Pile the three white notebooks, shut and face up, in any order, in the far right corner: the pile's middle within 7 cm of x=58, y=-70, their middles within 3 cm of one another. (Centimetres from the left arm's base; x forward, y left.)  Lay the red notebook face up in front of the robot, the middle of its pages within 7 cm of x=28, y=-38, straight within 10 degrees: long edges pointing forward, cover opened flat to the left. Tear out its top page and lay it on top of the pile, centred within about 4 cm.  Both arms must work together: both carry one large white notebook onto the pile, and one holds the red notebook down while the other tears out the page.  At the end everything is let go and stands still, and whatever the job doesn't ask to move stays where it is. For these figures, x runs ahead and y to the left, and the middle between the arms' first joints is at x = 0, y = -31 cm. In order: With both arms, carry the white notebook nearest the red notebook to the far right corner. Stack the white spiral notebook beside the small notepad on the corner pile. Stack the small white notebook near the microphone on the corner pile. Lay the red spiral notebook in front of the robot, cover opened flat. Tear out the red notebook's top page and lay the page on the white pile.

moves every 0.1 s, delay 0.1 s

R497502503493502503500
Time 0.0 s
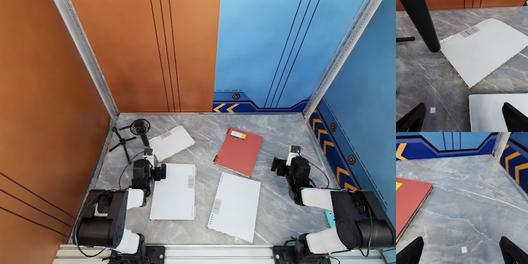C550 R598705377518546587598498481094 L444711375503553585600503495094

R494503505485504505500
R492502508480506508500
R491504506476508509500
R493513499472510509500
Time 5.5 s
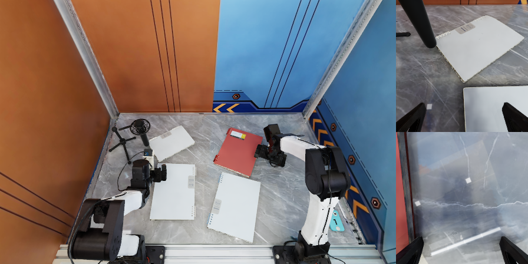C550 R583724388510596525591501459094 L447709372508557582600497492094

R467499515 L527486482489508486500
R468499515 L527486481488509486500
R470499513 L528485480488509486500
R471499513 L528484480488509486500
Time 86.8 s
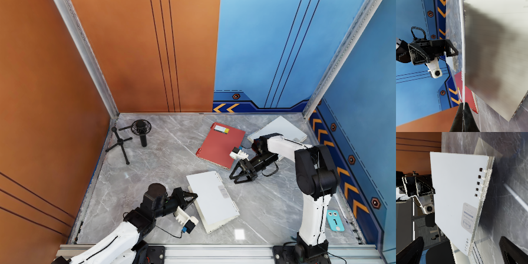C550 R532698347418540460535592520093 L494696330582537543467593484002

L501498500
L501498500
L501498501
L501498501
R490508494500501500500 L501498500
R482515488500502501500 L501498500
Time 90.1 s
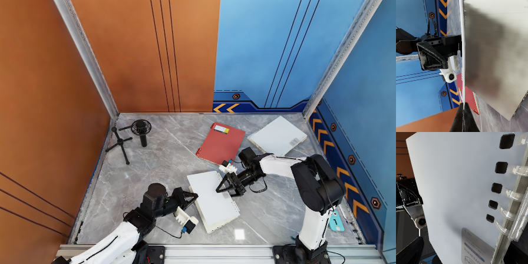C550 R519705335416538462537592512093 L495696330583536542467593484002

R498494505504500502500
R498494505504500502500
R498494505504500502500
R498494505504500502500
R498494505504500502500
R498494505504500502500
R498494504504500502500
R498496504503500501500
R499497503
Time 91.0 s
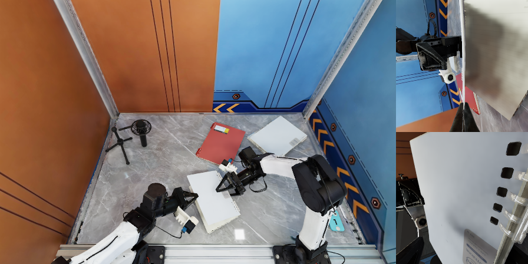C550 R519704336415538463536592514093 L495696330583536542467593484002

R499499502
hold
hold
R500501502501500500460 L487495494500499500540
R501503502501500500460 L475490488500499500540
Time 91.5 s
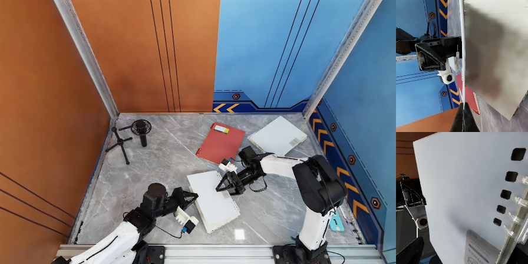C550 R518704336415538463535592515093 L495696330583536542467593485002

R501504502501500501460 L468490483494494500530
R502506502501500501460 L469503478484492501505
R503507502501500500460 L476520480473491501500
R503509502500500500479 L478533486465489501500
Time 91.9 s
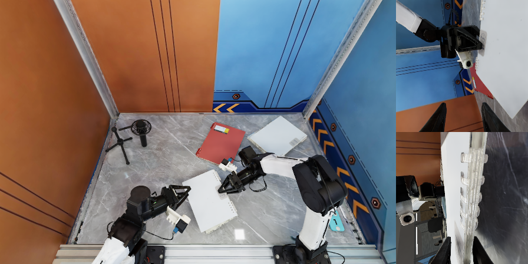C550 R518704336415538463535592516020 L486682329582525552476597491045

R503510501500500500495 L483535491463490498500
R504512501 L486530495464491495500
R504513501 L488527498465491493500
R505515501 L490526499465492492500
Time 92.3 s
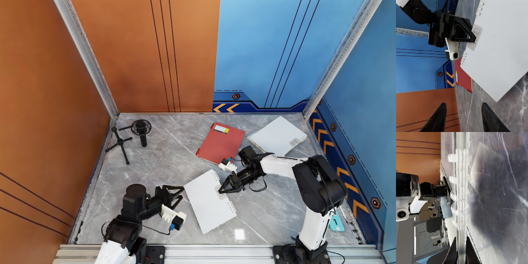C550 R518704337415539464535592517009 L481686329577535553481592467045

R512502506496505505500 L492522498468493492500
R519489512495510509500 L493519497470493491500
R519485511494510510500 L496516495476496493500
R522478514495512512500 L496516494476496493500
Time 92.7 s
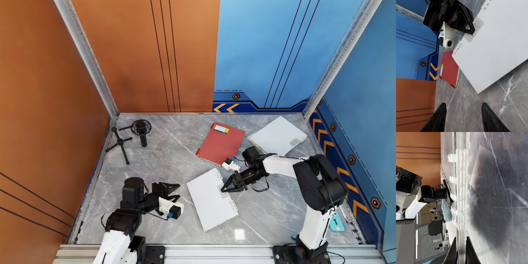C550 R522705339413537468534593513008 L477690332575542550495580440045

R525473517497513513500 L496516494475496493500
R524476514497512512500 L496516494477496494500
R530481517497513509500 L496516494477496494500
R532486517498513507500 L496515493478496493500
